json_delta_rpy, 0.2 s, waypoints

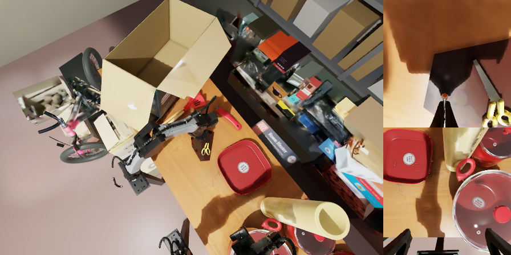R 279 -281 304, 46 -1 -89, -1 -100 1, 93. L 407 197 25, 1 0 -100, 41 -91 0, 4. Camera 207 -24 1032, 19 27 -94, 81 -58 0

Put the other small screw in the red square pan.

{"right": {"position": {"x": 0.0, "y": 0.0, "z": 0.1}}, "left": {"position": {"x": 4.3, "y": -23.3, "z": 47.0}, "rotation": {"roll": -0.9, "pitch": -0.7, "yaw": -2.8}, "grip": 0.00}}
